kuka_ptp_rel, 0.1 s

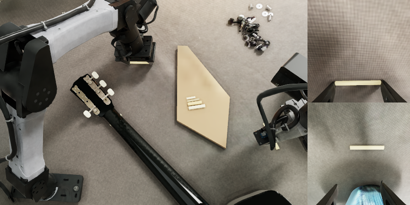R joints 47 86 55 -61 0 -65, 161 -227 78, -1 -1 -100, 92 38 -2, 62. L joints -30 132 103 -61 1 -29, 375 175 13, -2 -1 -100, -3 -100 1, 66. Camera 8 -6 706, 32 17 -93, 7 -98 -16

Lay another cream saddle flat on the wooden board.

R: GRIP(62.3)
L: PTP_REL {A1 -0.09, A2 -0.49, A3 0.10, A4 -0.26, A5 -0.51, A6 -0.09}
L: GRIP(59.6)
